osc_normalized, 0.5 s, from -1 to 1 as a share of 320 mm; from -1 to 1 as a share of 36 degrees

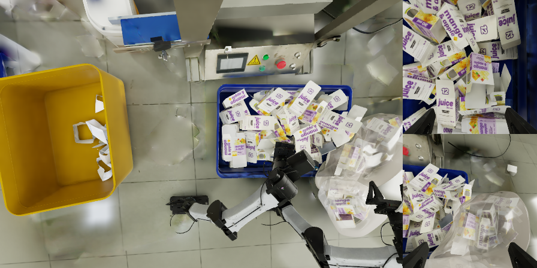R 218 -459 415, 75 -18 -64, -6 -98 20, 95. L 308 -159 266, 19 -45 -87, -98 -2 -20, 84. Camera 476 221 1063, -11 -6 -99, 0 -100 6

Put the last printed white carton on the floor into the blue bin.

[0.000, 0.000, 0.000, 0.000, 0.000, 0.000, -1.00, -0.002, 0.005, 0.005, 0.007, 0.004, -0.001, -0.79]
